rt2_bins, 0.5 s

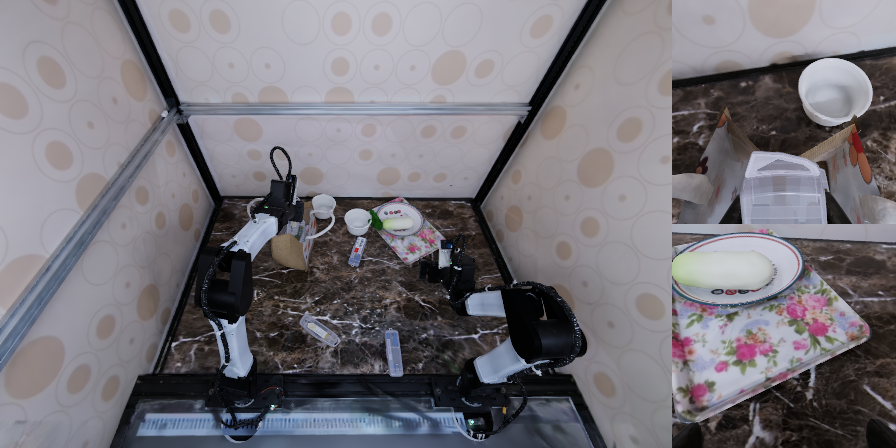R 386 -283 70, 87 5 -50, 6 -100 1, 95. L 537 206 174, 75 -12 -65, -17 -99 -1, 39. Camera -132 73 892, 64 -1 -77, -1 -100 1

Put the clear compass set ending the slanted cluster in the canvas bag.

0 128 128 128 128 128 128 0 128 128 119 128 129 128 191
